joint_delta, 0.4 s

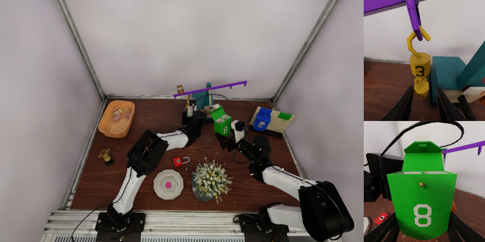R joints 16 73 24 43 -23 -1, 347 -140 199, 78 61 -11, 61 -79 -2, 70. L joints -41 128 86 26 -46 -12, 519 8 148, 97 10 -20, 11 -99 1, 42. Camera -147 63 894, 62 -1 -79, 0 -100 2

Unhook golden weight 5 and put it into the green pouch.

R500500500500500500490 L508503502498513511499
